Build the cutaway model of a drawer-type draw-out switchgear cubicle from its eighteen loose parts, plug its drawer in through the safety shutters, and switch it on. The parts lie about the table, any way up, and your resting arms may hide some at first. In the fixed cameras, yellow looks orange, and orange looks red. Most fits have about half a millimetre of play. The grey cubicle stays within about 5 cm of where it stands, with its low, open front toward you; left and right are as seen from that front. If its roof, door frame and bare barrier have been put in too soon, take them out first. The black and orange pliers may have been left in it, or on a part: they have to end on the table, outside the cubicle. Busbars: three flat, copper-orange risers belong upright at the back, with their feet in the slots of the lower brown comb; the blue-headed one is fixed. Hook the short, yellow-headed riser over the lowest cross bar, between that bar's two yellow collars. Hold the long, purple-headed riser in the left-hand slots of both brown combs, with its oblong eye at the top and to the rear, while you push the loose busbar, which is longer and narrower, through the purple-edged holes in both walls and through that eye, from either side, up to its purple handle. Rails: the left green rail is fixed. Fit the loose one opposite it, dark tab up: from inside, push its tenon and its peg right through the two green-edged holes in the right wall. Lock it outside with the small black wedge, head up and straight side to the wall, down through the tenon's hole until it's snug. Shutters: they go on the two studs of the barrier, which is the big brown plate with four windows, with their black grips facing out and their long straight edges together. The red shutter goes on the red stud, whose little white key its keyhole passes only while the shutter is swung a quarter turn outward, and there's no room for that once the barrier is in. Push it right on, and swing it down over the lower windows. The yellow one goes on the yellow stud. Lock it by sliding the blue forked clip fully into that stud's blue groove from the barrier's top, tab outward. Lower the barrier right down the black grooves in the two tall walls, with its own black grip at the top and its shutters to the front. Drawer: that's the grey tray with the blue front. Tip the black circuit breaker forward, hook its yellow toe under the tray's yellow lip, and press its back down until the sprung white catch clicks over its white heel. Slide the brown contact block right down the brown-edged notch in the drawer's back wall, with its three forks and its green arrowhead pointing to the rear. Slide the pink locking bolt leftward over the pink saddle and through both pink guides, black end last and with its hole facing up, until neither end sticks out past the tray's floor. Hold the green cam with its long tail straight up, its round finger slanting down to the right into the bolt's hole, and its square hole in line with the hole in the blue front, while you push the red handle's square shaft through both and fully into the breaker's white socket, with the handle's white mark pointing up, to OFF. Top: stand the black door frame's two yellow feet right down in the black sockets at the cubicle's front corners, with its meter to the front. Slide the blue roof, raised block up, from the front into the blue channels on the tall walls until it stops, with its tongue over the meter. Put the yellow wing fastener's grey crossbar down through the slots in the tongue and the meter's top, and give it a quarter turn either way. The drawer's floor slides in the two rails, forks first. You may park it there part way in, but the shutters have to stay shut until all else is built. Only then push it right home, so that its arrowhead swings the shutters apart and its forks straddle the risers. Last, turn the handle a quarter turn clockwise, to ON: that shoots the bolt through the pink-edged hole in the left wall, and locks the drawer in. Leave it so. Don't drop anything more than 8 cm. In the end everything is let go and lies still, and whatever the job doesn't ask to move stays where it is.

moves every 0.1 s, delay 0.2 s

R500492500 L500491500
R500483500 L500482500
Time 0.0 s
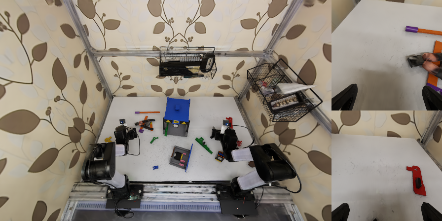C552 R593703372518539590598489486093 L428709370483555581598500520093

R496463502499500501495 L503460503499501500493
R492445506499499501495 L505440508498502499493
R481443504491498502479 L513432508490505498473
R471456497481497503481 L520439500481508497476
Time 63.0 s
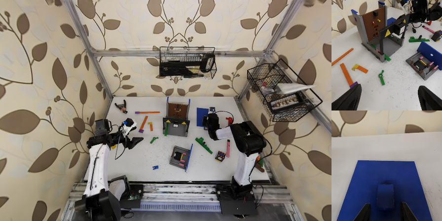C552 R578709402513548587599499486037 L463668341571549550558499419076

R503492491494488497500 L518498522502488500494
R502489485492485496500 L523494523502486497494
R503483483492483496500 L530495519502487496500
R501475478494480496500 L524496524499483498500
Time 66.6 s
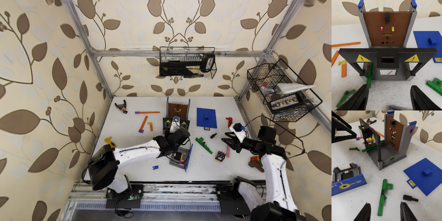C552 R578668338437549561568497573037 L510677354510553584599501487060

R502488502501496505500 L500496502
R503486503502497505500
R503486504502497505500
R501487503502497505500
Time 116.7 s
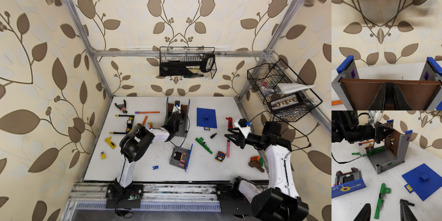C552 R581664341433545559565499576037 L515678397512514598599500488012

L505482504499502495500
L505479504500502495500
L505476504501502494500
L505473504502503493500
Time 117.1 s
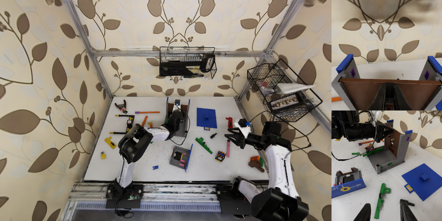C552 R581664341433545559565499576037 L515678397511518598599501488012

L505473504503502493500
L505471504503502493500
L505468504504502492500
L505465505504502492500
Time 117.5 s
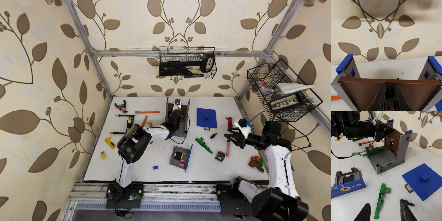C552 R581664341433545559565499576037 L515677397511521597599501488012

L505462505504502491500
L505461505505502491500
L505461505503502492500
L505462505502502492500
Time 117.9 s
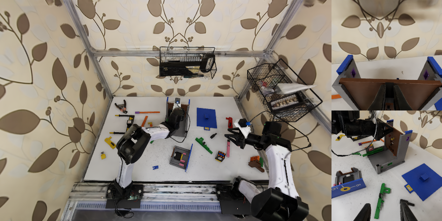C552 R581664341433545559565499576037 L515675397512523597599500488012

L505464505502502492500
L505467505502502492500
L505469505501502493500
L505469505501502493500
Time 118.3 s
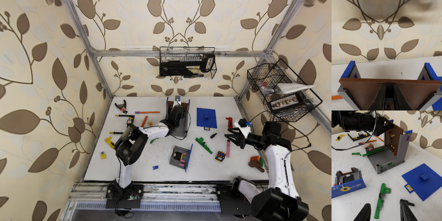C552 R581664341433545559565499576037 L515672397512525596599500488012

L505468505502502493500
L505468504503502492500
L505469504503502492500
L505468504504502492500
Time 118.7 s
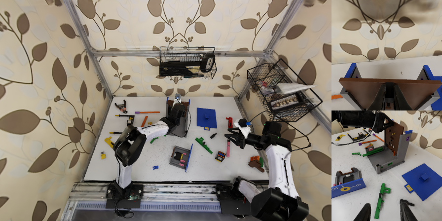C552 R581664341433545559565499576037 L515670397511528595599500488012

L505465504504502492500
L505464504505502492500
L504462504505502492500
L504462504506502492500
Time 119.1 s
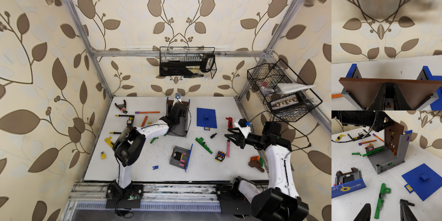C552 R581664341433545559565499576037 L515668397511529595599500488012

L504461504506502492500
L504459504506502492500
L504457504506502492500
L504457504506502492500
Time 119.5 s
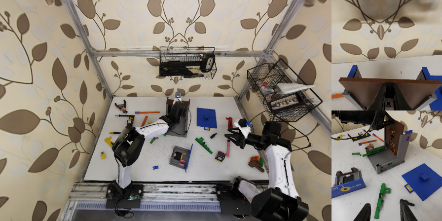C552 R581664341433545559565499576037 L515667397511530595599500488012

L504457504507501492500
L504457504507501492500
L504457504507501491500
L504456504507501491500
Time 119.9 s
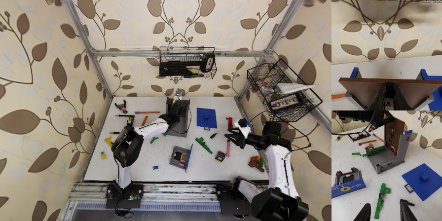C552 R581664341433545559565499576037 L515665397511531594599500488012

L504455503508501491500
L504456503508502491500
L503454503508502491500
L503452503508501491500
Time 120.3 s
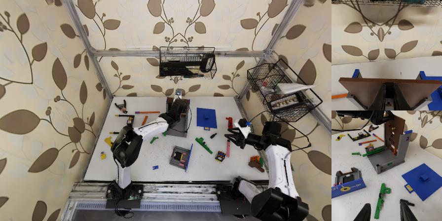C552 R581664341433545559565499576037 L515663397511531594599500488012

L504451503508502491500
L503451503508501491500
L503451503508501491500
L503450503509501491500
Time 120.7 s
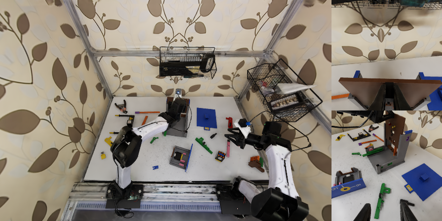C552 R581664341433545559565499576037 L515662397511532594599501488012

L503450503509501491500
L503453503509501491500
L503454503509501491500
L503457503509501491500
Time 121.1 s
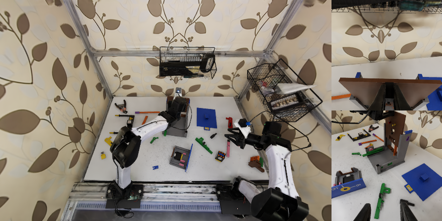C552 R581664341433545559565499576037 L515659397511532594599501488012

L503457503509501491500
L503460503508501491500
L504471503507501493500
L500500500500500500500
